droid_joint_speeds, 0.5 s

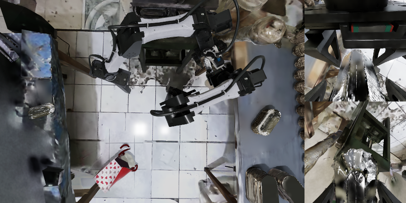R joints -48 52 47 -74 -35 82, 172 -276 160, 54 26 -80, -73 63 -28, 67. L joints -57 119 111 -54 35 73, 194 -241 186, -26 -63 -73, -71 64 -30, 91. Camera -122 -42 860, 7 0 -100, 34 -94 3

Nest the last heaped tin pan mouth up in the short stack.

[0.00, 0.00, 0.00, 0.01, 0.01, 0.00, 0.72, 0.00, -0.02, -0.05, 0.05, 0.01, -0.01, 0.46]
